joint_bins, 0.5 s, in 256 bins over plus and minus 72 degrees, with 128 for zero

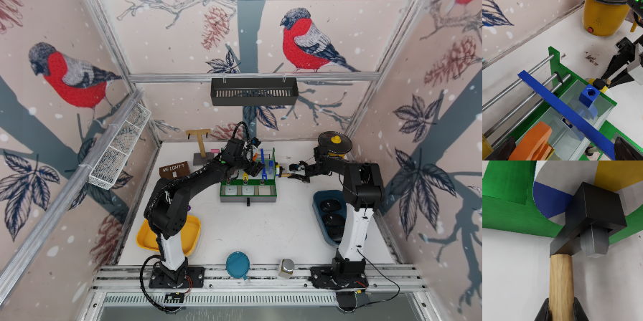R joints -1 121 81 -30 -47 -91, 446 -189 44, 24 73 -64, 94 -1 34, 18. L joints -32 105 78 -7 16 10, 427 -8 179, 54 -65 -54, -76 -65 1, 83. Camera -150 55 848, 66 1 -75, 0 -100 -1

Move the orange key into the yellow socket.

128 128 128 128 128 128 14 110 135 140 116 69 94 227
